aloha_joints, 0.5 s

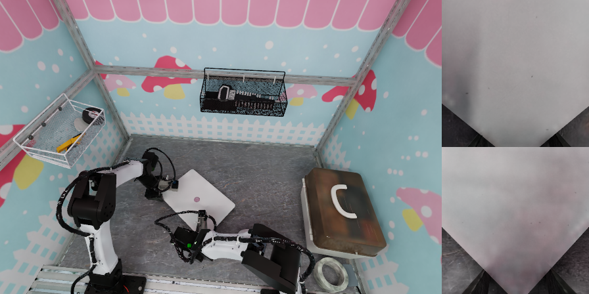R joints 71 109 61 -27 27 61, 194 22 14, 50 6 -86, 11 -99 0, 55. L joints -3 115 75 -47 14 81, 368 244 14, 3 -23 -97, -99 -11 -1, 55. Camera -74 -62 874, 67 4 -74, 8 -100 1
[-0.059, 2.010, 1.315, -0.824, 0.240, 1.405, 0.55, 1.237, 1.909, 1.068, -0.474, 0.474, 1.064, 0.55]

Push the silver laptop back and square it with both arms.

[-0.078, 2.024, 1.298, -0.759, 0.329, 1.280, 0.55, 1.079, 1.809, 0.937, -0.334, 0.476, 0.821, 0.55]
